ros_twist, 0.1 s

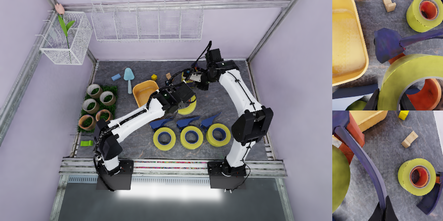R 436 -130 169, 25 43 -87, 96 -19 18, 3. L 323 -20 163, 48 -7 -87, 19 -96 19, 28. Camera 0 0 851, 38 3 -93, 2 -100 -3

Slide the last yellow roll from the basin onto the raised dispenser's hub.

right_twist: {linear: {x: 0.000, y: 0.000, z: 0.000}, angular: {x: 0.00, y: 0.00, z: 0.00}}
right_gripper: {position: 0.000}
left_twist: {linear: {x: 0.000, y: 0.000, z: 0.000}, angular: {x: 0.00, y: 0.00, z: 0.00}}
left_gripper: {position: 0.000}
